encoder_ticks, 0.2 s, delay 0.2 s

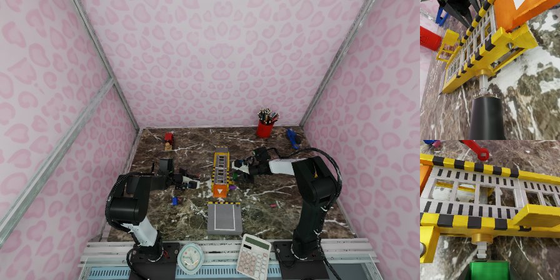R joints 16 112 58 -12 -45 -57, 342 -73 31, 8 77 -63, 99 -11 -1, 38. L joints -5 97 37 6 52 97, 319 139 59, 29 -81 -50, -74 14 -65, 12. Camera -122 59 876, 65 1 -76, -1 -100 -2
2234,3319,2710,1916,1530,1404,38,1988,3147,2471,2114,2637,3147,12

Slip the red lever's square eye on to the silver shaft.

2234,3319,2710,1916,1530,1404,25,1964,3205,2430,2325,2711,3061,0
